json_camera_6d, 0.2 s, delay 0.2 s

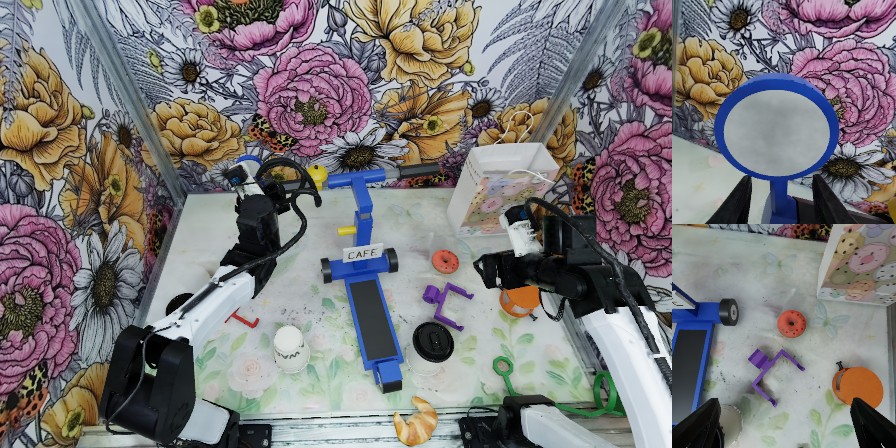R 342 79 711, -14 -3 99, 98 -15 14, 94. L -171 -96 778, -18 -75 63, 91 -37 -17, 45. Camera 860, 0 -64 -77
{"right": {"position": [0.342, 0.079, 0.711], "rotation": [-0.149, -0.988, -0.049, 0.978, -0.155, 0.139], "gripper": 0.094}, "left": {"position": [-0.171, -0.096, 0.778], "rotation": [-0.362, -0.544, -0.757, 0.914, -0.367, -0.174], "gripper": 0.045}}

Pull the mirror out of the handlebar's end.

{"right": {"position": [0.342, 0.079, 0.711], "rotation": [-0.149, -0.988, -0.049, 0.978, -0.155, 0.139], "gripper": 0.094}, "left": {"position": [-0.172, -0.097, 0.781], "rotation": [-0.362, -0.554, -0.749, 0.913, -0.373, -0.165], "gripper": 0.044}}
